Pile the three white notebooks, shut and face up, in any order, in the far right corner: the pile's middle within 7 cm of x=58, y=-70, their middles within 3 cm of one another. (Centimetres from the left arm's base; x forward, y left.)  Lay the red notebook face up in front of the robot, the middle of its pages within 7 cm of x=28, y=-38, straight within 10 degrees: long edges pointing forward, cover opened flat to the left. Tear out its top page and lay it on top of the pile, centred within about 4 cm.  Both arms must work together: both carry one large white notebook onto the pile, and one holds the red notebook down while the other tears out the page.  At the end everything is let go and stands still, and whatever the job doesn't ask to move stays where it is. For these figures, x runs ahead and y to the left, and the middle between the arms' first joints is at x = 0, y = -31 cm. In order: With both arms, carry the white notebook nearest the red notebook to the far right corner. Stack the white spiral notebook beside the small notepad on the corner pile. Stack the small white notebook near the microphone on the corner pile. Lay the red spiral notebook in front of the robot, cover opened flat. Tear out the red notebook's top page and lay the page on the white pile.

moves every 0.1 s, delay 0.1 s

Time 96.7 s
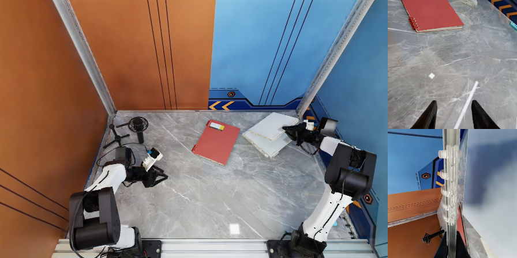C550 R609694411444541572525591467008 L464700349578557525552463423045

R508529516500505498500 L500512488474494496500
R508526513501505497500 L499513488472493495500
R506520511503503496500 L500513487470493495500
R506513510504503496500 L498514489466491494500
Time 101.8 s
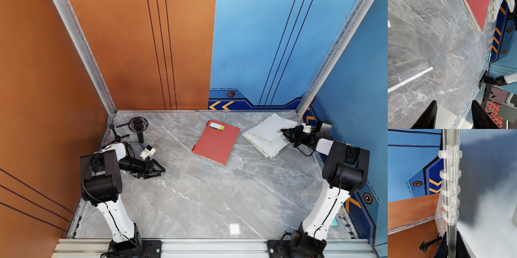C550 R611704414447543573523590464008 L460707356584555502555416497045

R500497501 L501499495
R501497501 L501499496
R500497501 L501499496
R500496501 L501499496
R500497501 L501499496
R500497501 L501499496
R500497501 L501499496
R500497501 L501500497
R500497501 L501500498
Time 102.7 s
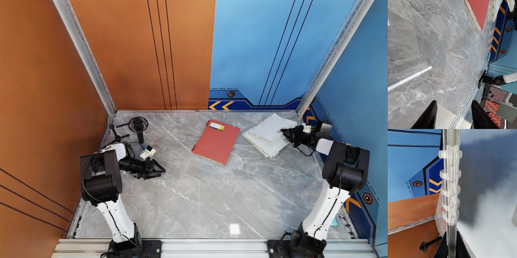C550 R611704414447543573523590464008 L460707356584554501554416498045

R501497501
R500497501
R500498502500500498540
R500500502499500497540
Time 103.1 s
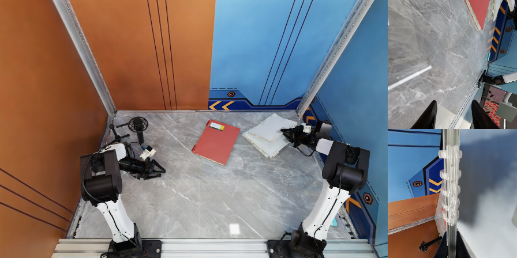C550 R611703414447543573523590464016 L460707355584554501554416499045

R499502502497500496540
R499507501495501495540
R500510501494501494539
R501513500493502493520
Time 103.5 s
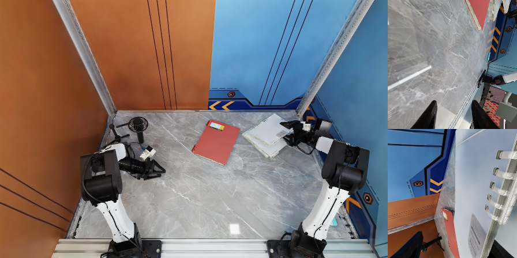C550 R611702415447543573524590464074 L460707355584554501554416499045

R501514499493502493505
R502516499493502493500
R502516499493501493500
R502516499493501493500
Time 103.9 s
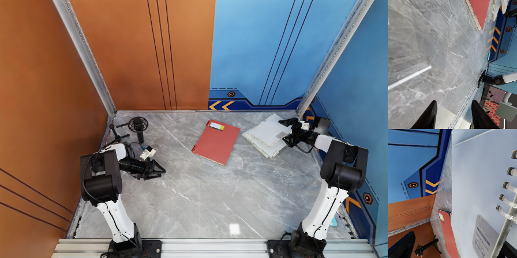C550 R610703416450549571528587460093 L460707355584554501554416499045

R506517493494501495500
R511518486494501496500
R516518478495501497500
R519516471495501497500
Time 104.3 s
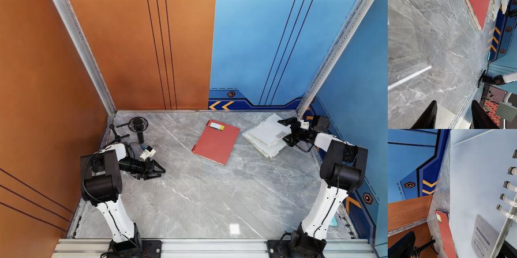C550 R610703416451552570532585459093 L460707355584554501554416499045

R524507464495501498500
R524495462496501499500
R501490468497496500500
R477494473496492501500
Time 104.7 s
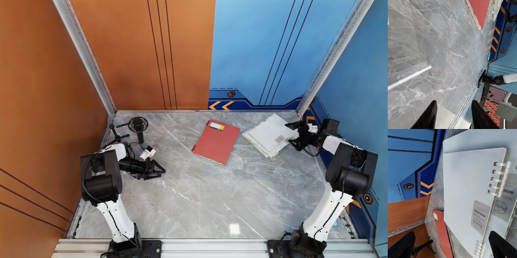C550 R617702410454554571533584457093 L460707355584554501554416499045

R459500477495489502500
R449508479494488503500
R449510481494488503500
R454510483494489502500
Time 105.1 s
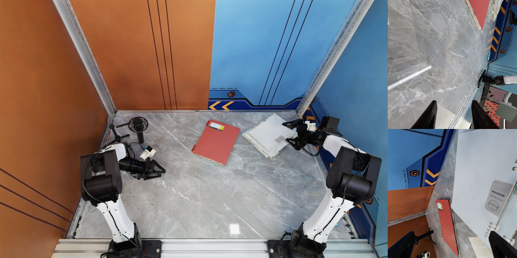C550 R607694405448552567537585462093 L460707355584554501554416499045

R455512486495489502500
R454514487495489502500
R453516487495489502500
R453517489495489501500
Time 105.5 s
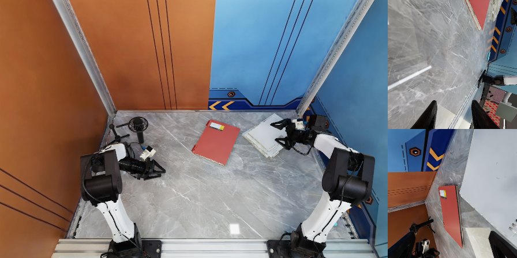C550 R592693403440552560540585467093 L460707355584554501554416499045

R455515491496489501500
R456513492496490501500
R472513493496494501500
R472515494497494501500
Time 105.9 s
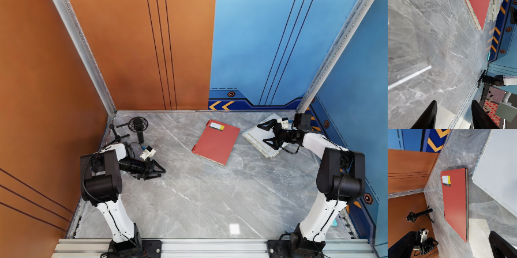C550 R578693402433552553544585471093 L460707355584554501554416499045

R469518494497493501500
R461520494496491501500
R455526493495490501500
R456531493495490501500
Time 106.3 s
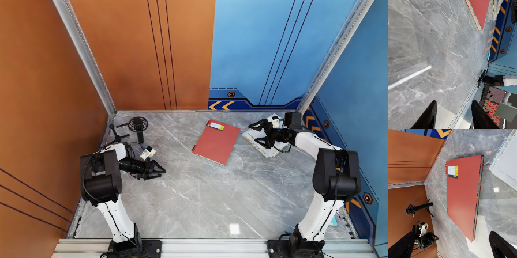C550 R565692401428551547546586478093 L460707355584554501554416499045

R460535495495491501500
R472545499494495501500
R482552502494498500500
R492554504494501500500
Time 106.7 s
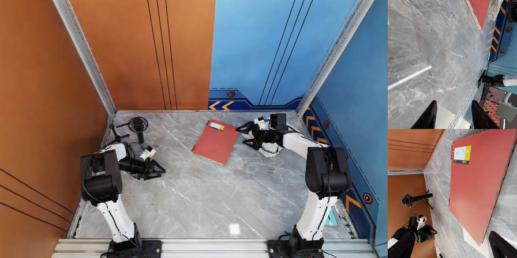C550 R552696400423550540547587483093 L460707355584554501554416499045

R495553502494502499500
R496549500494502499500
R496546499494501499500
R498543498494502498500
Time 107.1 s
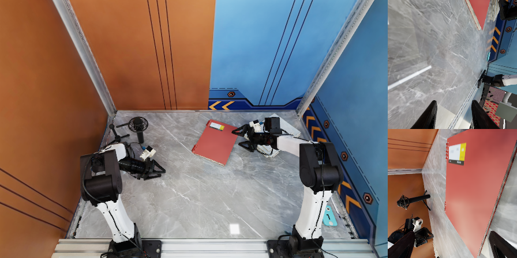C550 R549704402422548539546587484093 L460707355584554501554416499045

R500542497493502498500
R500538496493502498500
R500536496493502497500
R499533496493502497500
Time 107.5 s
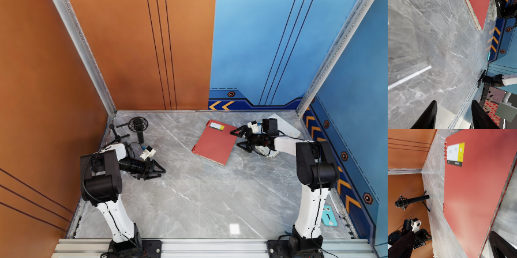C550 R547706403421547539545588485093 L460707355584554501554416499045

R497530497493502497500
R494529499493502497500
R493529502493503497500
R491528504493503497500
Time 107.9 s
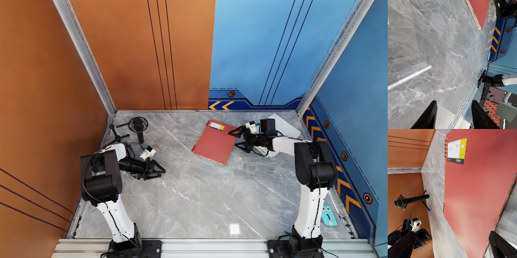C550 R545707403421547538545588485093 L460707355584554501554416499045

R492528505494503497500
R495528505494503497500
R497529504494503497500
R498529504494504497500
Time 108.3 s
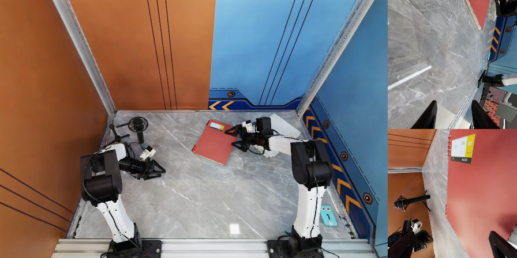C550 R541706405420547538545588485093 L460707355584554501554416499045

R500530502494503497500
R504529500494503497500
R509528498494503497500
R512528497494503496500
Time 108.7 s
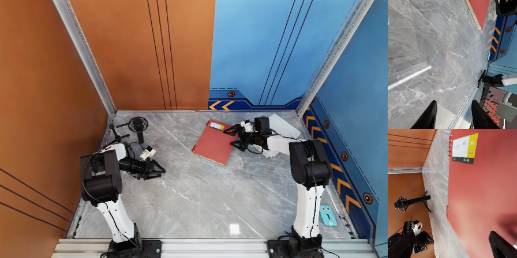C550 R539707405420547538545588484093 L460707355584554501554416499045

R511528497494503496500
R509528496494502497500
R509528496494502497500
R509528496494503496500
R509528496494502496500
R509528496494502497500
R509528496494502497500
R509528496494503496500
R509528496494502496500
R509528496494502497500
R509528496494502497500
R509528496494502496500
R509528496494502496500
R500500500500500500500
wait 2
R503502501
R503503501
R503503500
R512503495498501499500
R530504486494502497500
R539505480492503496500
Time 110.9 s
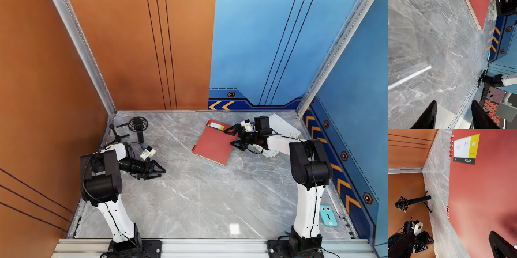C550 R540706405420547538545588485093 L460707355584554501554416499045

R533509480492502496500
R516514482493500497500
R503519484493498498500
R498519484494497499500
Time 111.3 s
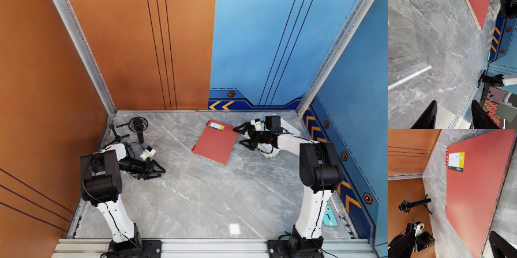C550 R551702405423549542545587481093 L460707355584554501554416499045

R498517486495498499500
R498517488495498499500
R498516489495498499500
R498514490496498499500
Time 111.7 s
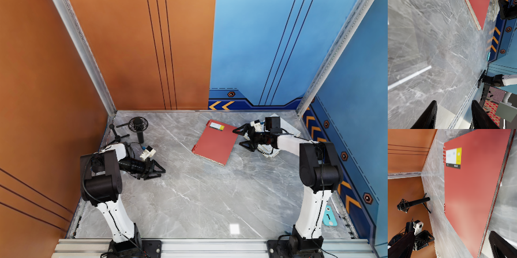C550 R550704403423550540546587480093 L460707355584554501554416499045

R498514490496498499500
R498514490496499499500
R498514490496499499500
R498515490496499499500
R498514490496499499500
R498514490496499499500
R498513491496499499500
R498513491496499499500
R498513491496499499500
R498513491496499499500
R498513491496499499500
R499512491496499499500
R500510494497499499500
R500507496
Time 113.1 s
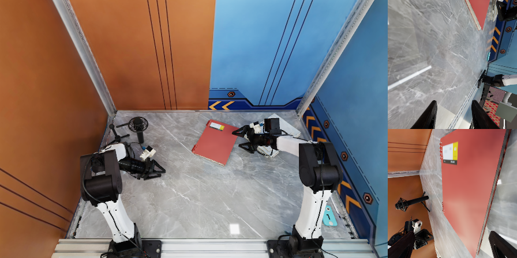C550 R550705402423550539546586479093 L460707355584554501554416499045

R501506498
R501506498
R500506498
R500506498
R501506498
R501506498
R500506498
R500506498
R500506498
R501506498
R501517498
R500527498
R499531499
R497533502
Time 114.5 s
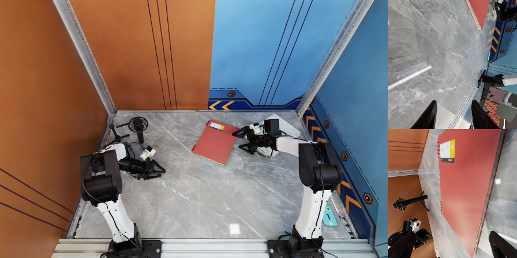C550 R550707401423551538546586479093 L460707355584554501554416499045

R496528503
R496523504
R497517504
R497516504
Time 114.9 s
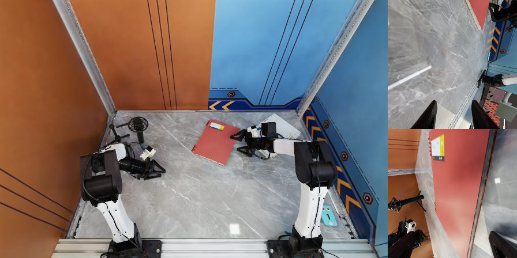C550 R548713401422551537546586479093 L460707355584554501554416499045

R496513504
R494511505
R492510507
R490509510
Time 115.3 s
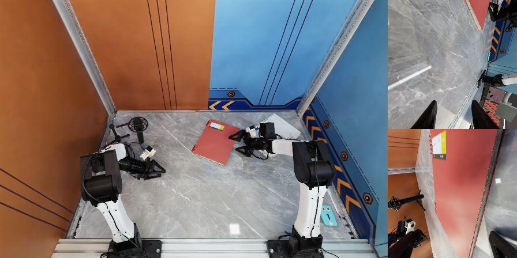C550 R546713401422551536546586480093 L460707355584554501554416499045

R489508513499502499500
R490507514499503499500
R493507513499503499500
R496507512499504499500
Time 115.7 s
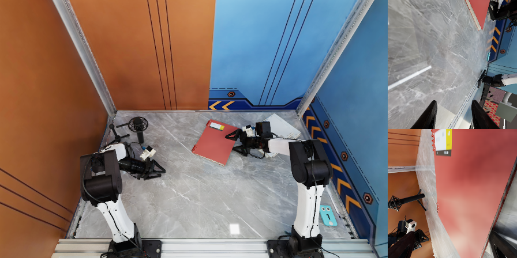C550 R542713401421550535546586480093 L460707355584554501554416499045

R497507512499504499500
R497506512499503499500
R500506510
R504507507
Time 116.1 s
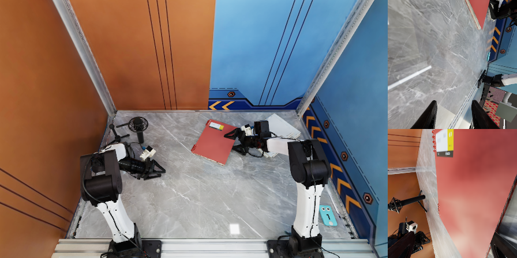C550 R541712403421550536546586479093 L460707355584554501554416499045

R507509504499503498500
R507509504499502498500
R507509504499502498500
R506509503499502498500
R505509503499502498500
R505509503499502498500
R505509503499502498500
R506509503499502498500
R506509503499502498500
R505509503
R504509503
R504509503
R504509502
R504509503
R504511502
R505514502
R504512502
R504510503
R504511503
R504511503
R504511503
R504511503
R504511503
R504509502
R503508502
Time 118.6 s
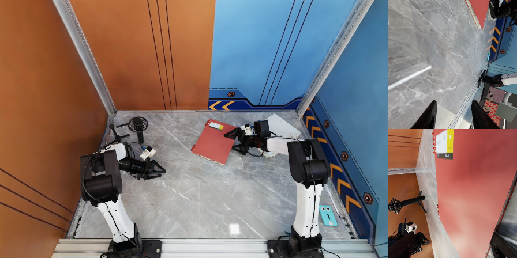C550 R541713403422551536547586479093 L460707355584554501554416499045

R502503502
R502503502
R502503502
R502503502
R502503502
R502503502
R502503502
R502503502
R502502502
R502503502
R502503501
R501503501
R501502500
R501502500
R496487503502501507460
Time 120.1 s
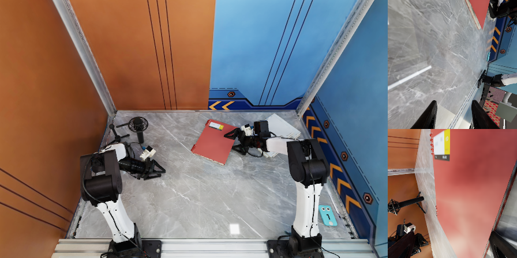C550 R541714404422551537547586479093 L460707355584554501554416499045

R490472505506501515460
R489470505507500516460
R488470503507498515460
R490474501505498512460
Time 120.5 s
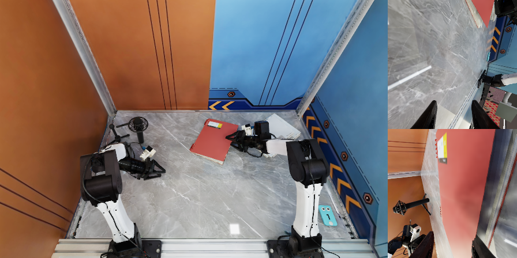C550 R541713405421546540542589480046 L460707355584554501554416499045

R492480499504497509473
R493485496502497508490
R494487496502497506500
R494488495501497504500
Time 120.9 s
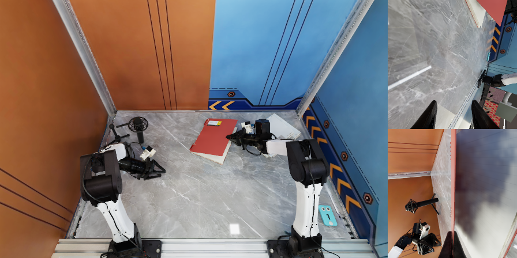C550 R539707407417537542534593484002 L460707355584554501554416499045

R495487495501497503500
R495484491501497503499
R495481487501497503499
R500481473500493501499
R506480459499488498499
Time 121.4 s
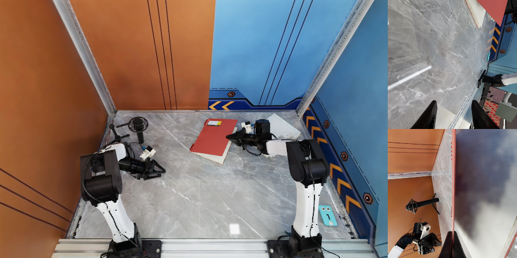C550 R539707406417537542533593484002 L460707355584554501554416499045

R506481458499487498499
R507481453499484497499
R506482448499482498499
R504482446499482498499
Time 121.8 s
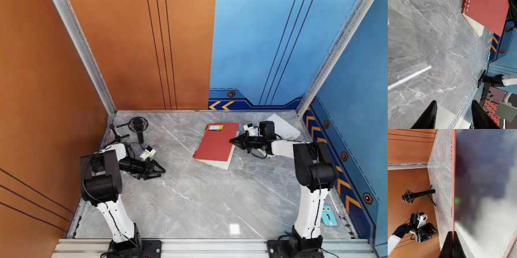C550 R542705398416542534539591485002 L460707355584554501554416499045

R505485442499481498499
R505487440499481499499
R506489441499481499499
R507492439499482499499
